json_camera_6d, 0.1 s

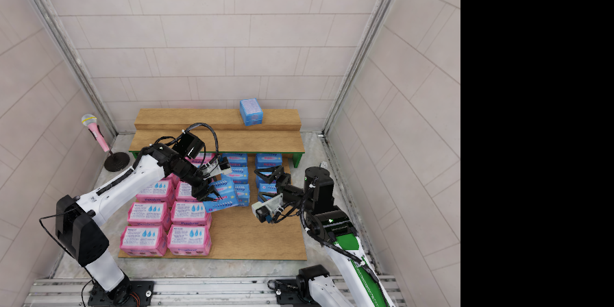R 94 94 675, -75 -24 61, 18 82 54, 92. L -42 131 730, 66 55 50, -14 -57 81, 57. Camera 860, -1 -64 -77
{"right": {"position": [0.094, 0.094, 0.675], "rotation": [0.636, -0.513, 0.576, 0.176, 0.824, 0.539], "gripper": 0.092}, "left": {"position": [-0.042, 0.131, 0.730], "rotation": [-0.734, 0.609, 0.302, -0.139, -0.569, 0.810], "gripper": 0.057}}

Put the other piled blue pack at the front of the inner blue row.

{"right": {"position": [0.123, 0.087, 0.674], "rotation": [0.659, -0.377, 0.650, 0.040, 0.881, 0.471], "gripper": 0.092}, "left": {"position": [-0.013, 0.139, 0.728], "rotation": [-0.782, 0.489, 0.386, -0.075, -0.690, 0.720], "gripper": 0.016}}
